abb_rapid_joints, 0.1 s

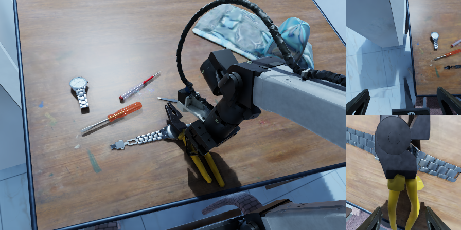R joints 6 86 48 -56 -12 -14, 213 -172 42, -8 20 -98, 34 -92 -21, 62. L joints 12 77 99 -85 6 11, 273 268 310, 47 -1 -88, -1 -100 0, 93. Camera 65 21 568, 40 -25 -88, -26 -95 15
T_ROB_R: MoveAbsJ [6.4,86.1,48.5,-55.6,-11.6,-14.4], vmax, fine, tool0;
T_ROB_R: g_MoveTo 61.8;
T_ROB_L: MoveAbsJ [11.7,76.7,99.1,-84.8,6.0,10.9], vmax, fine, tool0;
T_ROB_L: g_MoveTo 93.2;

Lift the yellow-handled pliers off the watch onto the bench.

T_ROB_R: MoveAbsJ [6.8,88.2,47.4,-52.7,-11.6,-14.5], vmax, fine, tool0;
T_ROB_R: g_MoveTo 62.3;
